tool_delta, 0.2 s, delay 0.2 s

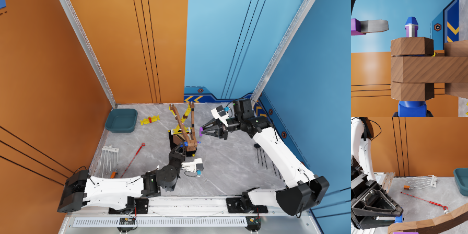R 113 518 360, -98 18 -9, -8 7 99, 19. L 23 594 327, 34 2 94, -3 100 -1, 22. Camera 876, -1 76 64, 100 1 0

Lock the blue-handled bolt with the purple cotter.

R500488501505505492481 L500500500500500500478
